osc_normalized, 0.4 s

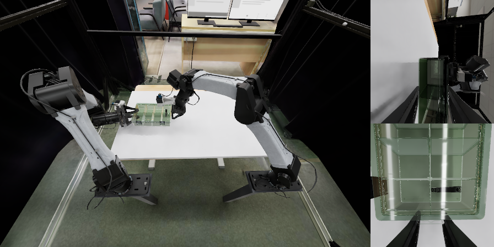R 340 119 58, -4 38 -93, 100 0 -4, 40. L 346 321 60, 41 -89 -21, 4 -21 98, 52. Camera -109 81 571, 60 -4 -80, -3 -100 2

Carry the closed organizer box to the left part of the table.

[-0.008, -0.021, -0.154, 0.106, 0.010, 0.001, 1.00, 0.010, -0.054, -0.088, 0.084, 0.007, -0.017, 0.03]
